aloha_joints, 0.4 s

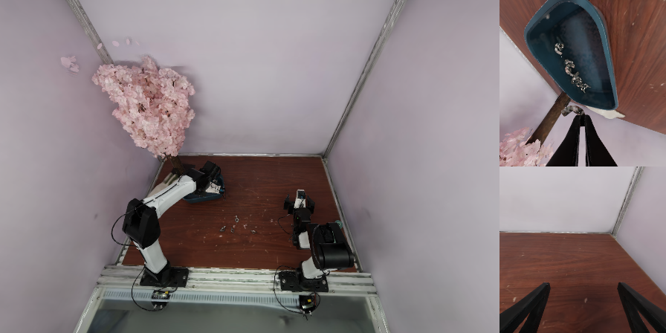R joints 3 89 11 68 10 -1, 363 -318 111, 97 -13 -22, -12 -99 7, 93. L joints -27 105 87 -55 -32 73, 396 200 151, 45 35 -82, -89 20 -40, 8. Camera -101 -86 930, 63 3 -77, 3 -100 -1
[-0.475, 1.831, 1.519, -0.962, -0.566, 1.283, 0.09, 0.048, 1.562, 0.185, 1.181, 0.180, -0.022, 0.99]

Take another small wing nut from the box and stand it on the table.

[-0.618, 1.771, 1.440, -0.924, -0.521, 1.373, 0.00, 0.048, 1.562, 0.185, 1.181, 0.180, -0.022, 0.99]
